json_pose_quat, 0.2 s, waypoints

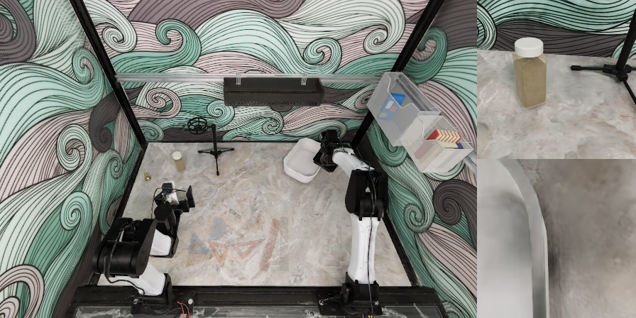R 561 -347 47, 44 -19 -88, -62 -77 -14, 41. L 366 302 122, 99 4 -13, 5 -100 7, 94. Camera -121 54 884, 65 1 -76, 1 -100 0
{"right": {"position": [0.561, -0.347, 0.047], "rotation": [0.015, 0.909, -0.335, 0.247], "gripper": 0.041}, "left": {"position": [0.366, 0.302, 0.122], "rotation": [0.009, 0.752, 0.040, 0.658], "gripper": 0.094}}

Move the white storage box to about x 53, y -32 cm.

{"right": {"position": [0.570, -0.349, 0.044], "rotation": [0.010, 0.909, -0.328, 0.259], "gripper": 0.040}}
